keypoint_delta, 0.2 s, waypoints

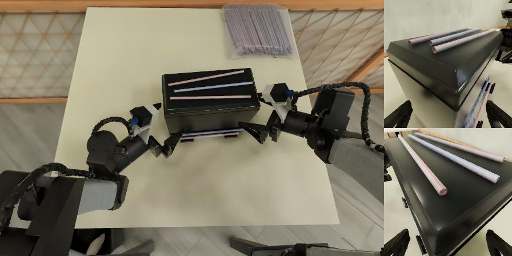R 167 533 272, -82 35 46, 49 1 87, 93. L -43 538 248, 72 8 69, 69 -2 -72, 93. Camera 660, 2 92 38, 100 -3 0

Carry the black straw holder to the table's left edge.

R499501500500499500499499500 L500499501500500499500497499
